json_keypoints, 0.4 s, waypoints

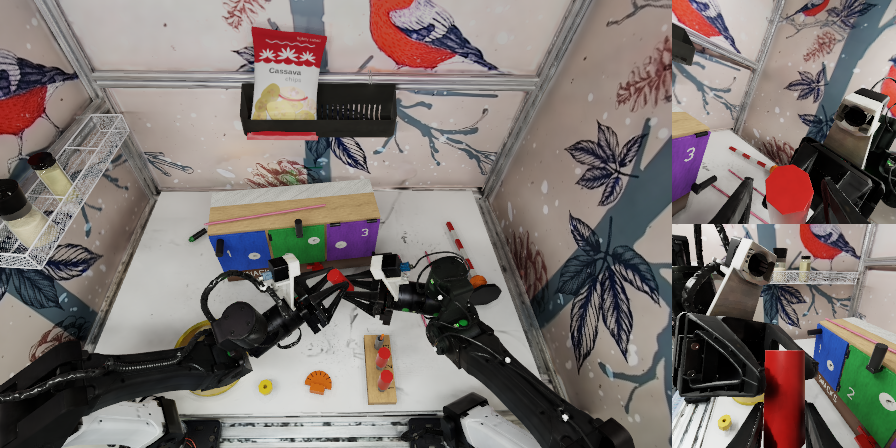R 212 -66 287, 19 98 -3, 98 -19 0, 27. L 214 -43 313, 56 -80 21, -81 -46 37, 46. Camera -116 -31 883, 63 -2 -77, -1 -100 2
{"right": {"points": [188.8, -183.9, 291.3, 188.9, -61.8, 287.3, 234.7, -70.7, 287.2]}, "left": {"points": [147.2, 53.3, 287.6, 187.4, -58.4, 325.1, 240.7, -27.8, 300.5]}}

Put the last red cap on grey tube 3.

{"right": {"points": [188.5, -183.8, 292.1, 202.2, -64.2, 288.0, 221.8, -68.1, 287.9]}, "left": {"points": [147.6, 52.7, 289.0, 205.4, -49.0, 317.9, 224.3, -38.0, 309.3]}}
